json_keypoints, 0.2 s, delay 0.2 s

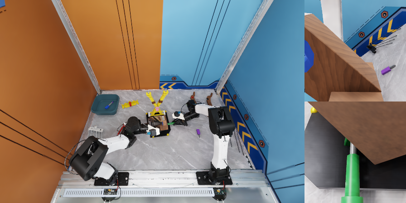R 363 -106 30, -11 81 -57, 99 14 1, 19. L 237 -9 216, 13 -99 0, -71 -9 -70, 33. Camera -129 51 876, 64 1 -76, 0 -100 -1
{"right": {"points": [376.1, -203.7, 98.1, 343.4, -108.7, 29.6, 382.5, -103.3, 29.8]}, "left": {"points": [221.2, 109.5, 216.0, 218.0, -11.9, 197.5, 255.6, -7.1, 234.1]}}

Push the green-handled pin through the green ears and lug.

{"right": {"points": [375.0, -194.2, 98.5, 351.9, -97.4, 30.6, 371.7, -94.8, 30.7]}, "left": {"points": [220.5, 109.7, 219.4, 229.3, -10.3, 215.2, 243.0, -8.2, 229.6]}}
